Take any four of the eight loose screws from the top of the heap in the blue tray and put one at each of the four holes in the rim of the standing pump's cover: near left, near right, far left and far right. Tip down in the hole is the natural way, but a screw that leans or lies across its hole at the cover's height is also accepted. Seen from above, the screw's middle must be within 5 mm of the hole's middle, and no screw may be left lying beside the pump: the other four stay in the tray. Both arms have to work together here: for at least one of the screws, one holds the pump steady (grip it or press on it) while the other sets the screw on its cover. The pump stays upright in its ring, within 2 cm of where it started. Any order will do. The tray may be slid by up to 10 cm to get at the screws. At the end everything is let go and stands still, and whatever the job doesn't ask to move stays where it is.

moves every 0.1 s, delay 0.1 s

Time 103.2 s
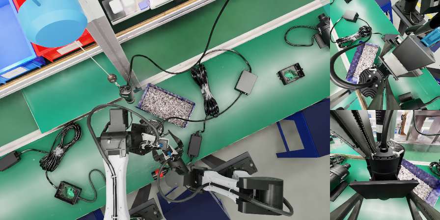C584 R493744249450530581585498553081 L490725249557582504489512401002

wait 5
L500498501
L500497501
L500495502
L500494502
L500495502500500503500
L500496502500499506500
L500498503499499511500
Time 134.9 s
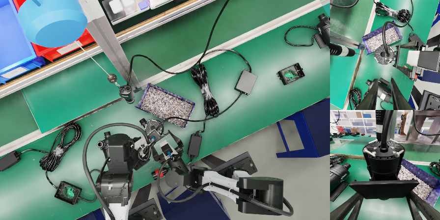C584 R493744249450530581585498553081 L480715246528587540565513425023

L509502507501525498500
L510502507502525498500
L510502507503525498500
L509501506503524498494
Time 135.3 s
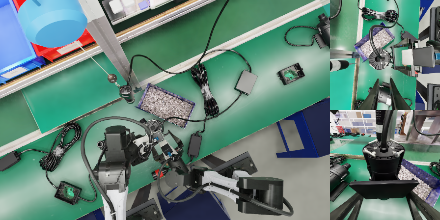C584 R493744249450530581585498553081 L483717247538587530546510412020

L507501506503523498494
L507502506503521498500
L506503506503520498500
L505503505502518498500
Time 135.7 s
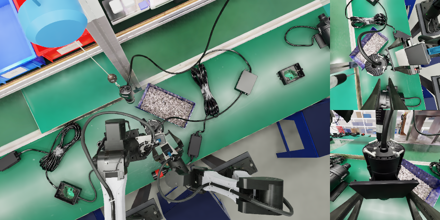C584 R493744249450530581585498553081 L485718248545587520526509404014

L505503505502517498500
L504504505502516498500
L504504505502515498500
L503504505502514498500
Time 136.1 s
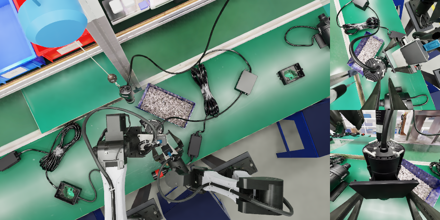C584 R493744249450530581585498553081 L486720248549586512510508401014

L503504504502512498500
L503504504502511498500
L502504503501510498500
L502504503501508498500
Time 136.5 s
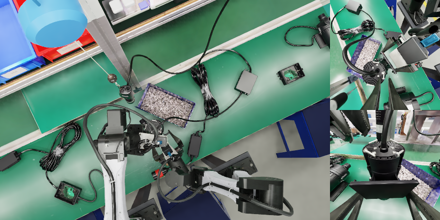C584 R493744249450530581585498553081 L487721249551586506498508400014

L502504503501507498500
L502503503501506498500
L502502503501505498500
L501502502500504499500
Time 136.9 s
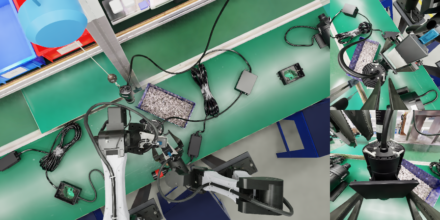C584 R493744249450530581585498553081 L487722249552585503491509401014

L501501502
L501501502
L501501502
hold
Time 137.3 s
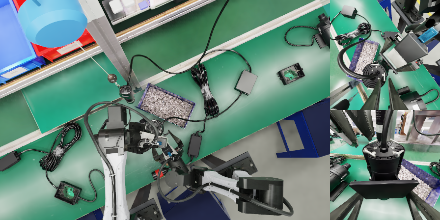C584 R493744249450530581585498553081 L488722249552585502489509401014

hold
hold
hold
hold
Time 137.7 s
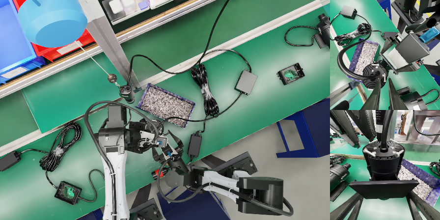C584 R493744249450530581585498553081 L488722250553585502489509401014

L500503499
L500506499
L500507498
L501509497
L501508497
L501507498
L501505498
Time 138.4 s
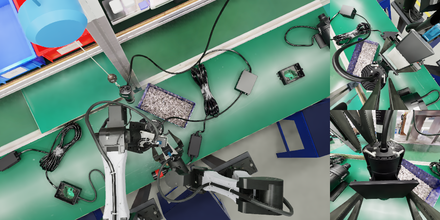C584 R493744249450530581585498553081 L488724249553585501489509401014

L500504498
L500504497
L500504497
L500504497
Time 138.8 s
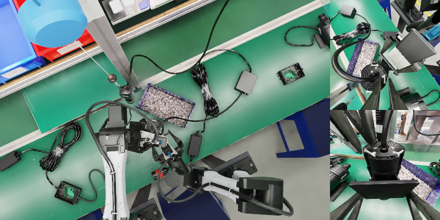C584 R493744249450530581585498553081 L488724249553585501489508401014

L500501498
hold
L499499498
L499499498
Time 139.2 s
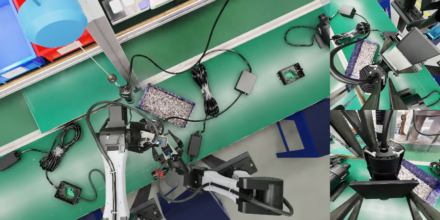C584 R493744249450530581585498553081 L488725249554584501489508401014

hold
hold
hold
L499499500501499500495
L499499500501499500495
